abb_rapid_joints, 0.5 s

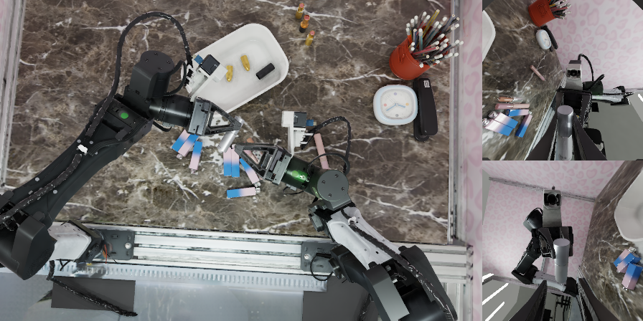R joints 30 77 13 72 -40 82, 228 -47 208, 33 94 10, 23 2 -97, 43. L joints -31 94 66 -12 61 -38, 275 -26 221, -13 -95 -29, -30 -24 92, 20. Camera 130 -51 998, 10 0 -100, 6 -100 0
T_ROB_R: MoveAbsJ [29.5,76.6,13.0,71.7,-40.3,81.8], vmax, fine, tool0;
T_ROB_R: g_MoveTo 43.2;
T_ROB_L: MoveAbsJ [-30.6,93.9,66.2,-11.8,61.5,-37.6], vmax, fine, tool0;
T_ROB_L: g_MoveTo 20.2;

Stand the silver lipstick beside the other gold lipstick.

T_ROB_R: MoveAbsJ [31.8,82.7,19.3,71.3,-40.2,81.8], vmax, fine, tool0;
T_ROB_R: g_MoveTo 44.3;
T_ROB_L: MoveAbsJ [-30.6,93.9,66.2,-11.8,61.5,-37.8], vmax, fine, tool0;
T_ROB_L: g_MoveTo 0.0;
